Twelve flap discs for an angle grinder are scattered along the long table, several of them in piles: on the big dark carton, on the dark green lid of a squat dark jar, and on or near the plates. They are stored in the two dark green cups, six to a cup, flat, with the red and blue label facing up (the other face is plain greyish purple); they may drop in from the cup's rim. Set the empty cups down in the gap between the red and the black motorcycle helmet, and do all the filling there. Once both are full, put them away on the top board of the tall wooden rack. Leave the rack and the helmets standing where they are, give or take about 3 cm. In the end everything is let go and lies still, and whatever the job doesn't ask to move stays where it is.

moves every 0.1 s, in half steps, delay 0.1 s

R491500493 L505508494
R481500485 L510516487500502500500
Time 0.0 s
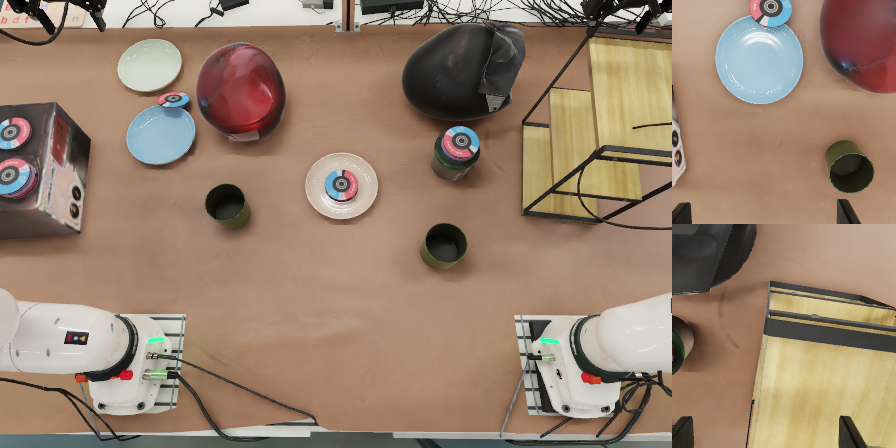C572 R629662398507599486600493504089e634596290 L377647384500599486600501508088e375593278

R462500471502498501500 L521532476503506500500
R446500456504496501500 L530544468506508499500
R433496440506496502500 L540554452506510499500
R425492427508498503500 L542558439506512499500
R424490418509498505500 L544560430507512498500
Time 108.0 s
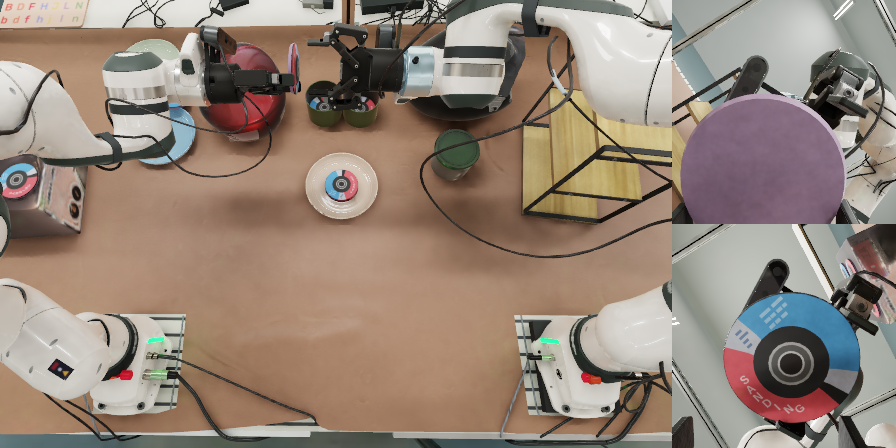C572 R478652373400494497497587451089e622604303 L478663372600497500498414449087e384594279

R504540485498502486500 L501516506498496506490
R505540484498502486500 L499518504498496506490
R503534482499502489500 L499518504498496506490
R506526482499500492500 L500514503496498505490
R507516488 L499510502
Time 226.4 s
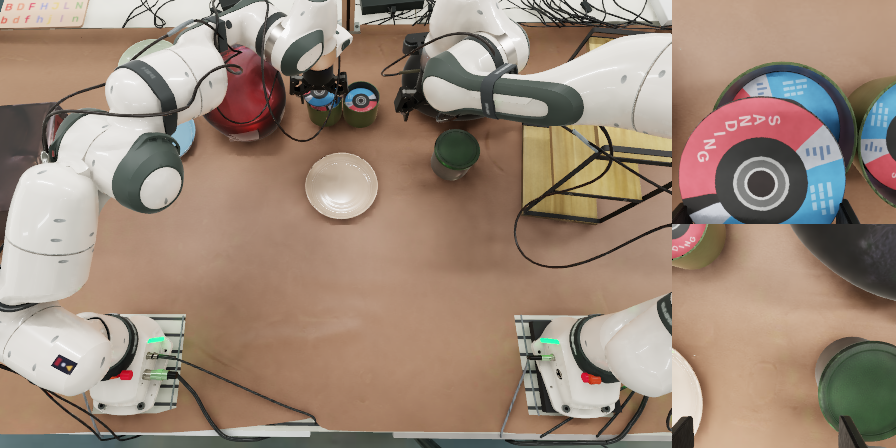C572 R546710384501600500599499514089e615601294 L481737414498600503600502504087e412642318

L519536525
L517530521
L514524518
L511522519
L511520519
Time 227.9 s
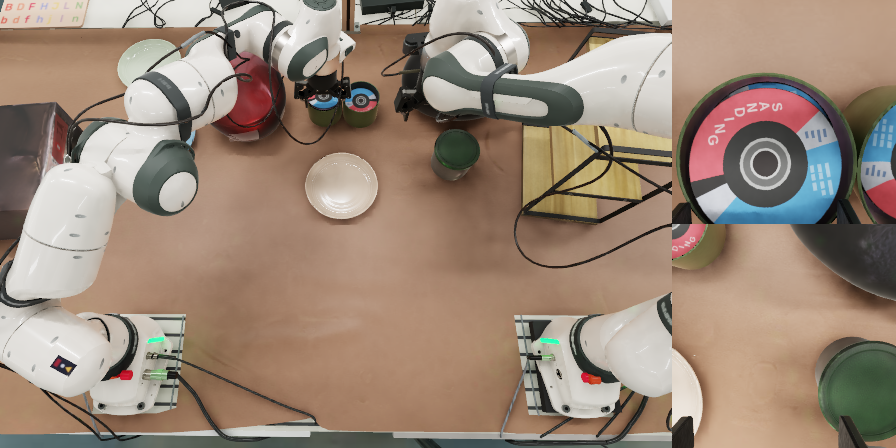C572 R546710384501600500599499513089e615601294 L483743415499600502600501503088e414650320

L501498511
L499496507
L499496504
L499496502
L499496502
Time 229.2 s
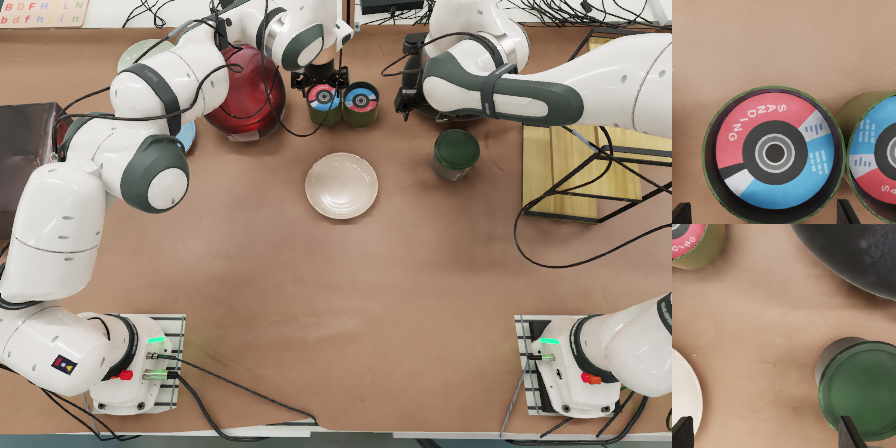C572 R546710384501600500599499513089e615601294 L479729415501600503600499497088e410640318

L411408416482516497500
L407412411482518497500
L408424413484520495500
L405428416485518496500
L431450426490512497500
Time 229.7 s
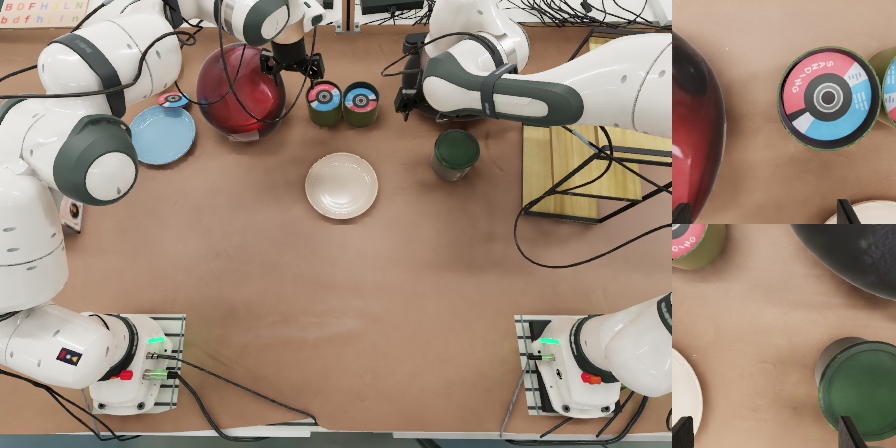C572 R546710384501600500599499513089e615601294 L463713409502600496599498486088e399623313

L432460427490512497500
L432468427490512497500
L421470429487514497500
L410470433488514496500
L403472435488514496500
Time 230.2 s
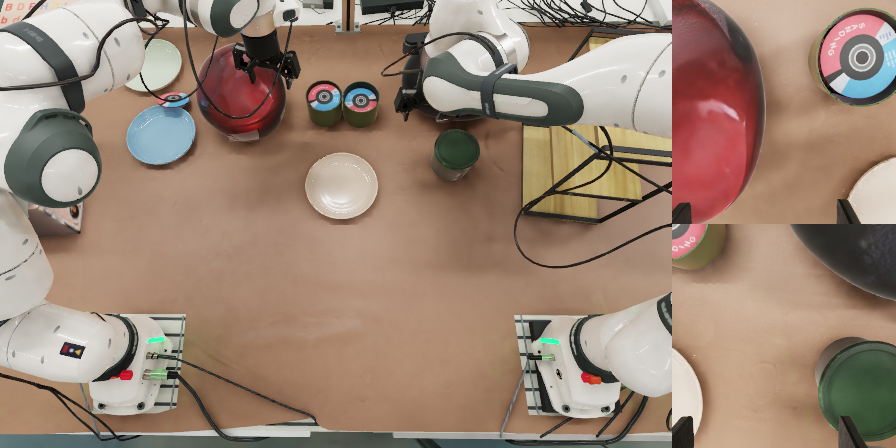C572 R546710384501600500599499513089e615601294 L448708404502600491597496478088e391614308

L402478437488514496500
L403484440488514496500
L404490444488514496500
L408498449490514497500
L409502455490514497500
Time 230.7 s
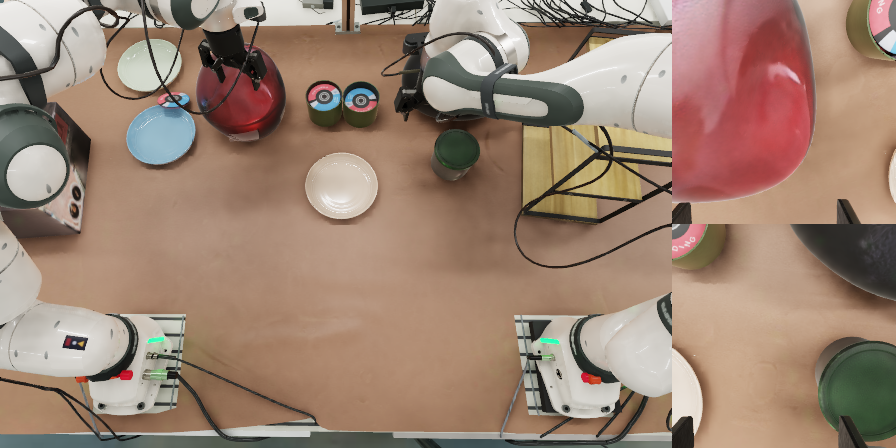C572 R546710384501600500599499513089e615601294 L431706402502599486595494470088e385609305

L411506459491514495500
L410508463489514494500
L410510469489514494500
L410510473488514496500
L413512481491514495500
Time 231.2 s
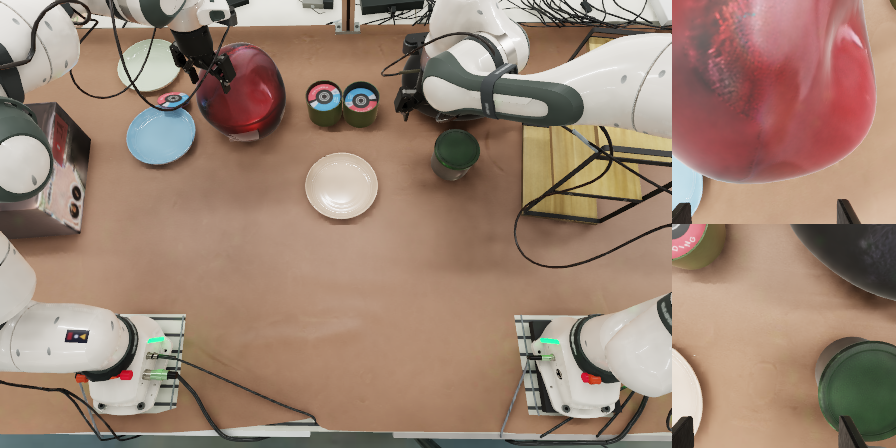C572 R546710384501600500599499513089e615601294 L411709402501598480591491461088e379609305

L419516488491514495500
L421520497491514495500
L422524503488514496500
L423526514488514496500
L425528525490514497500
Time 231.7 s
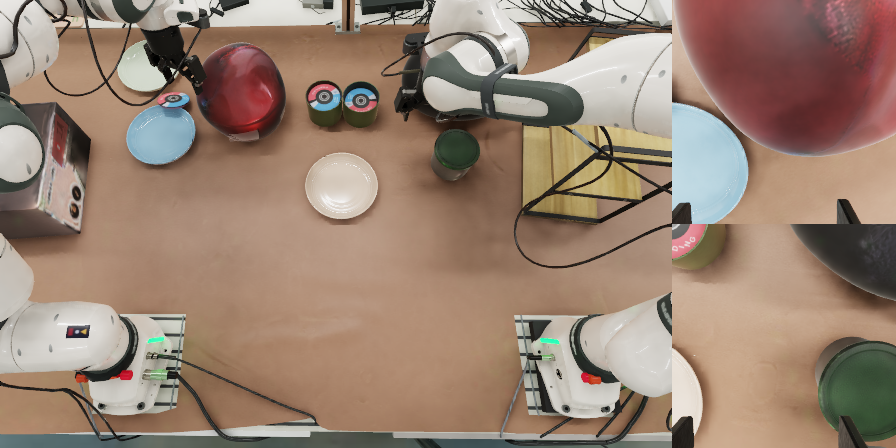C572 R546710384501600500599499513089e615601294 L396712403502597476588487454088e375611308

L427534532490514497500
L426540536490516500500
L431548537490516500500
L435552538490516500500
L441560537490516500500
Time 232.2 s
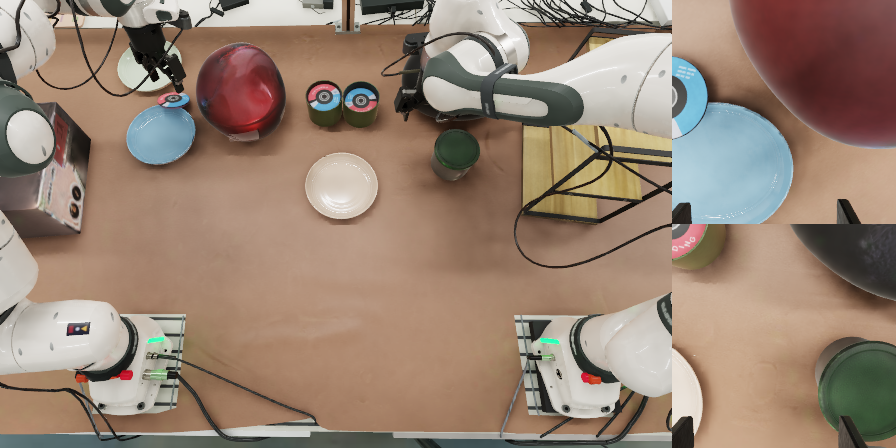C572 R546710384501600500599499513089e615601294 L381721411502595470583482447088e371622317

L442564539492516501500
L445568538493514499500
L448568538494510501500
L449568539497506500500
L451564538
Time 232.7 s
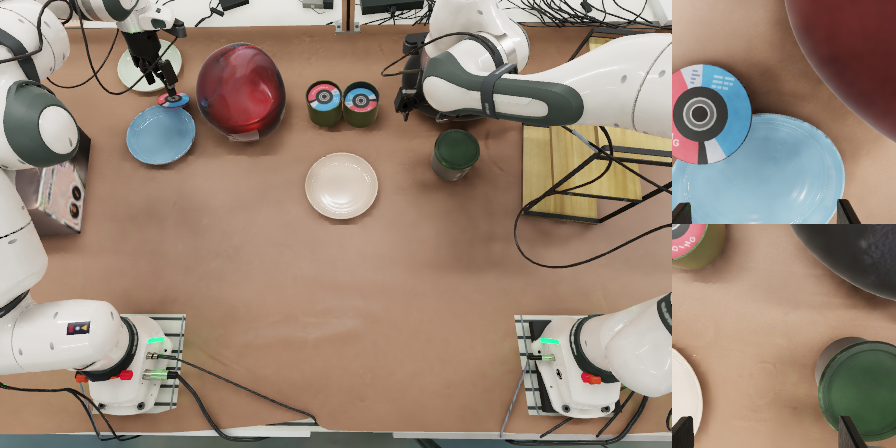C572 R546710384501600500599499513089e615601294 L373733417500595467580480443088e369634325

L464544527
L469538524
L474530520
L477526517
L476526514
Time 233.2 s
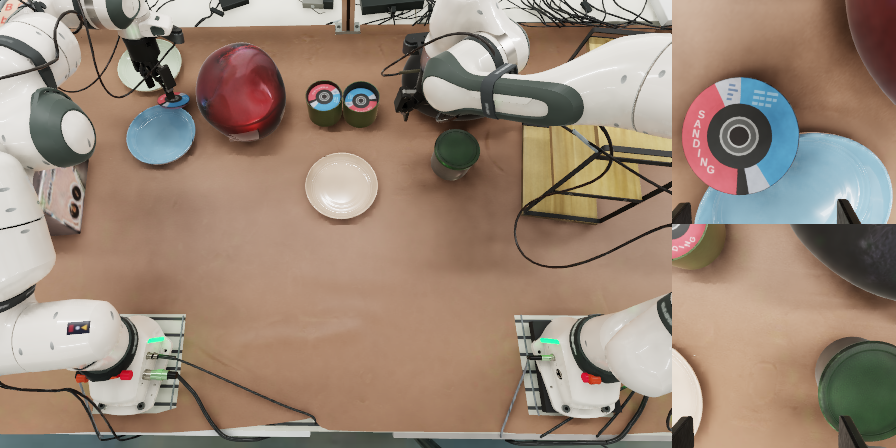C572 R546710384501600500599499513089e615601294 L367743422501595468579480443088e367644329

L481518511
L484516508
L485512506
L486512505
L488512503
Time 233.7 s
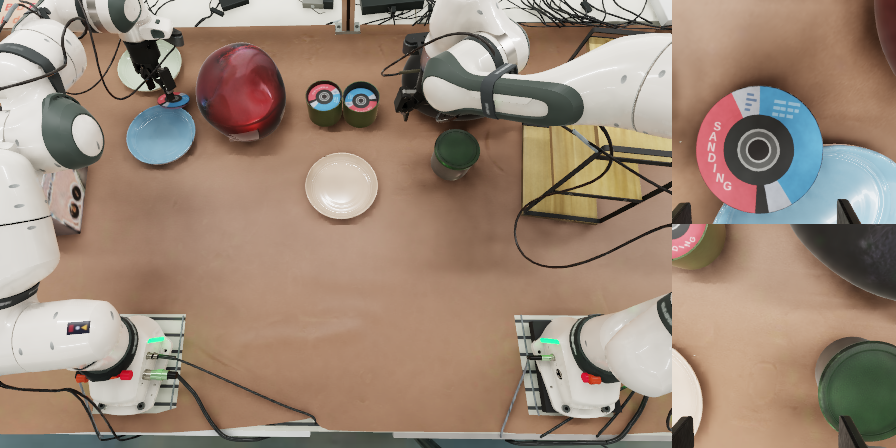C572 R546710384501600500599499513089e615601294 L366747424501595468579480443088e367650331

L488512503
L488512503
L489506501
L490500500
L491496498
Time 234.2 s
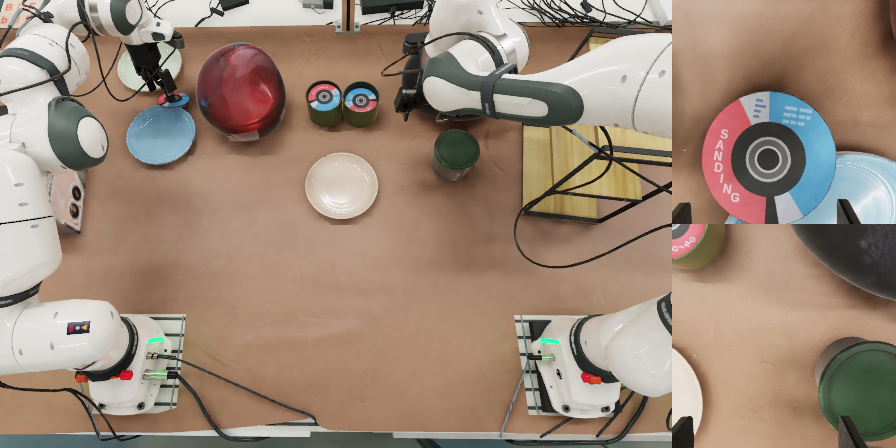C572 R546710384501600500599499513089e615601294 L365750425501595468579479443088e367653332

L491494498
L492494497
L492494497
L495496496
L498496499
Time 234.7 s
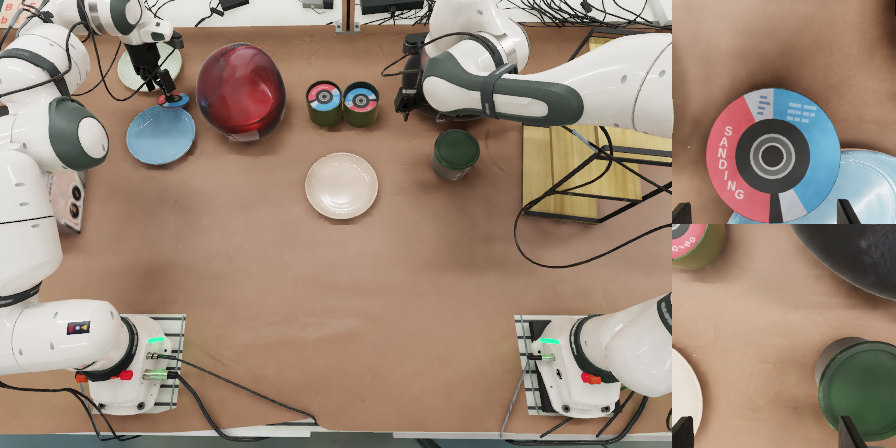C572 R546710384501600500599499513089e615601294 L364749424500594467579480442088e367653332

hold
hold
hold
hold
hold
hold
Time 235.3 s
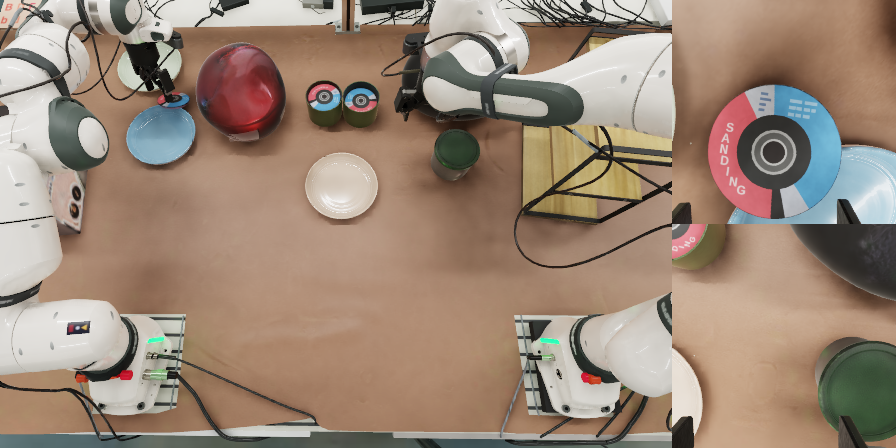C572 R546710384501600500599499513089e615601294 L364749424499594467579480442088e367653332

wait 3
L500508490
L502514478498498496500
L501524476
L500532477
L499532482
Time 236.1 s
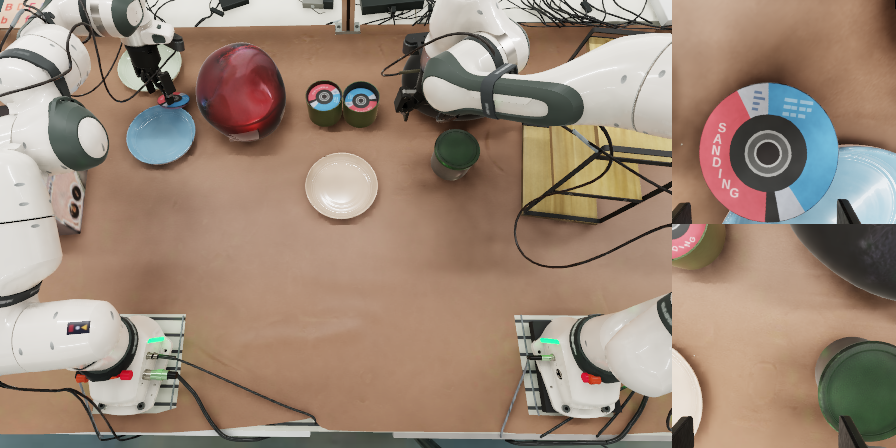C572 R546710384501600500599499513089e615601294 L364751422500594465579479442088e367653332

L499530482
L501524486
L503518490
L506512495
L507508501
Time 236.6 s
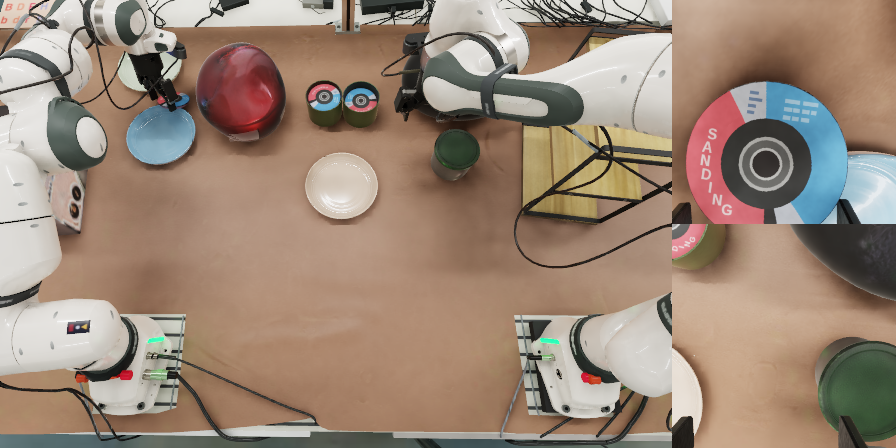C572 R546710384501600500599499513089e615601294 L364756421500594465579478442088e366653332

L510508503
L509510505
L508512506
L506514505
L505512506
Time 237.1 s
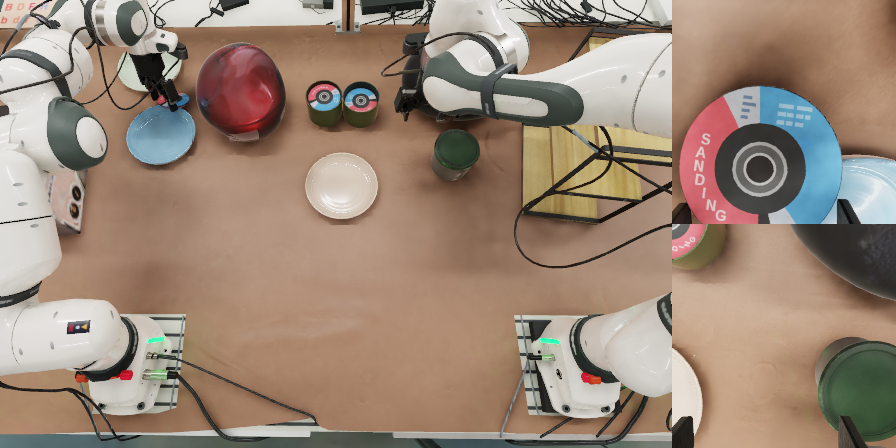C572 R546710384501600500599499513089e615601294 L365756421500594465578478442088e366653332

L505510506
L504508508
L504508508
L504508508
L505506506
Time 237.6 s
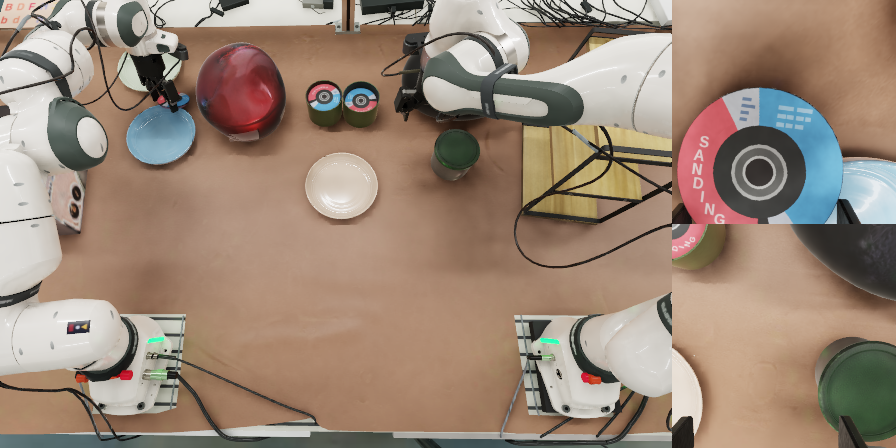C572 R546710384501600500599499513089e615601294 L365757421500594466578478442088e366654332

L505506504
L504504501
L503500500500498500482
L504500498500498500482
L504498498500498500483
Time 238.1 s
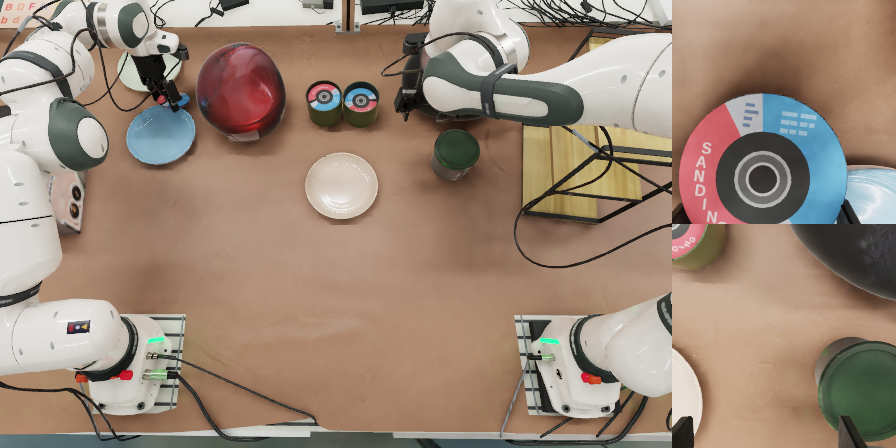C572 R546710384501600500599499513089e615601294 L365757422501594466579479442086e366654332

L504498498500498500485
L504498498500498500485
L502498497500500500485
L502498497
hold
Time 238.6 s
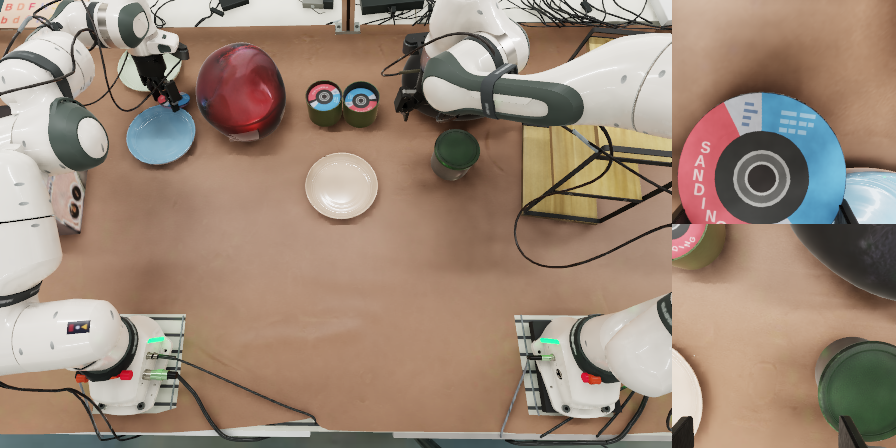C572 R546710384501600500599499513089e615601294 L366757422501594467579479443086e367653332

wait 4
L501480496
L502460497
L507420498504500498490
L511386496510500497490
L520354490512500497490
L528336484515500497490
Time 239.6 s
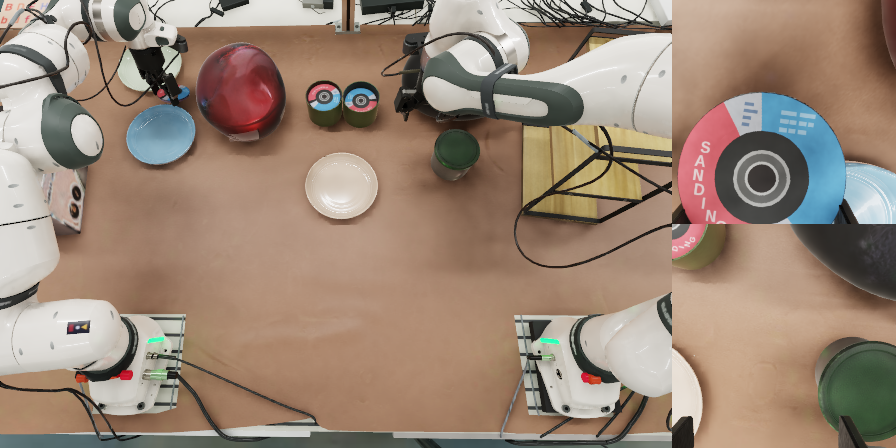C572 R546710384501600500599499513089e615601294 L368746424502596471579480442086e367645329

L534332476516500495490
L538334474516500495490
L548346471516498495490
L556356473518498493490
L571382474516498495490
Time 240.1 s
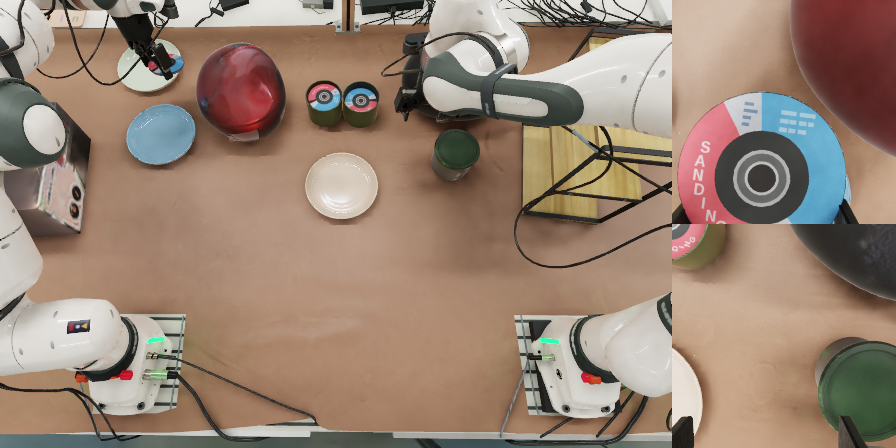C572 R546710384501600500599499513089e615601294 L379713422506598483578485440086e369622317

L584406474516500495490
L587434476515500497490
L587452479512500497490
L586466481512500497490
L586470483512498497490
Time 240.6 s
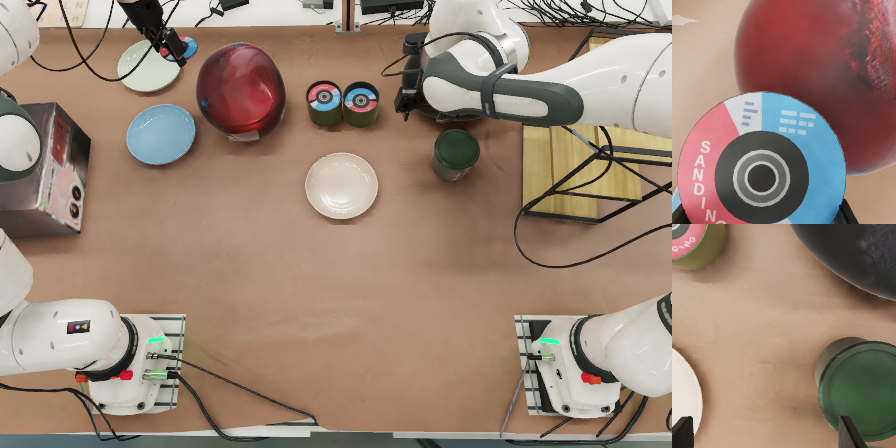C572 R546710384501600500599499513089e615601294 L397702419509599492578488439086e373611308

L588474485514498498490
L588476485513500500490
L588478485513500500490
L589480486512500497490
L589480486512500497490
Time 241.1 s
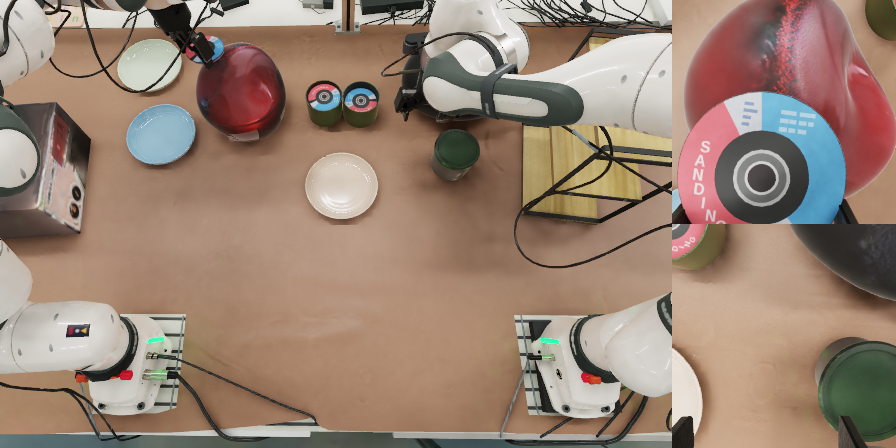C572 R546710384501600500599499513089e615601294 L414701416510599499578491438086e378607304

L589480486514500498490
L590480489514500498490
L591480487514500498490
L590482489514500498490
L589484490514500498490
